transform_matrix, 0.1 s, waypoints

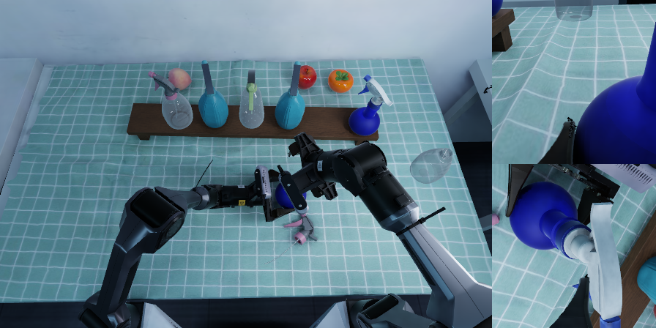R 305 -135 239, 42 21 -88, 75 47 47, 71. L 310 -134 44, 10 -98 -18, -99 -9 -6, 84. Camera 22 -18 857, 43 1 -90, -1 -100 -2
right matrix: -0.511 0.750 0.421 0.305 0.859 0.467 0.211 -0.135 -0.038 0.469 -0.882 0.239; gripper: 0.071
left matrix: -0.042 -0.995 0.096 0.310 -0.185 -0.086 -0.979 -0.134 0.982 -0.059 -0.180 0.044; gripper: 0.084

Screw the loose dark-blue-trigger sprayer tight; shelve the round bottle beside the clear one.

right matrix: -0.513 0.760 0.399 0.303 0.858 0.472 0.204 -0.136 -0.034 0.447 -0.894 0.233; gripper: 0.072
left matrix: -0.039 -0.993 0.108 0.314 -0.201 -0.098 -0.975 -0.134 0.979 -0.060 -0.196 0.039; gripper: 0.044
